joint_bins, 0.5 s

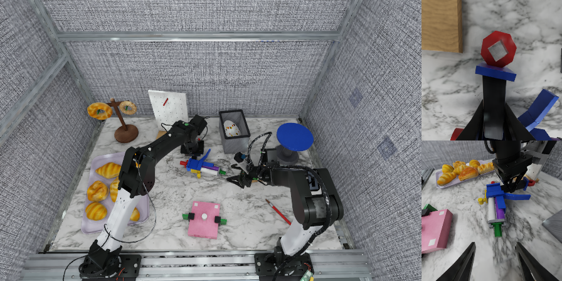R joints 5 98 41 5 -54 -43, 337 -140 76, 30 83 -47, 93 -36 -4, 65. L joints -32 142 126 -60 -4 -28, 462 24 43, 24 -8 -97, -8 -100 6, 25. Camera -128 -44 878, 63 -1 -78, -1 -100 0

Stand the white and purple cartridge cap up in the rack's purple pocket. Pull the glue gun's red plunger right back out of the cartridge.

134 144 125 156 132 137 180 128 128 125 132 128 128 0
